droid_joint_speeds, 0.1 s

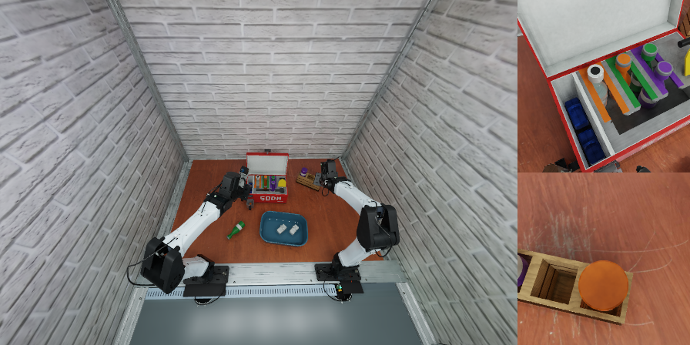R joints 6 94 67 -22 15 18, 440 -306 143, 64 -20 -74, -31 -95 -1, 54. L joints -27 74 57 -17 0 1, 354 117 220, 73 -38 -58, -46 -89 0, 34. Camera -124 69 906, 63 -1 -77, -2 -100 0

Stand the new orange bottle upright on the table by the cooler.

[0.00, 0.01, 0.01, -0.04, -0.01, 0.02, 0.43, 0.00, 0.00, 0.00, 0.00, 0.00, 0.00, 0.63]
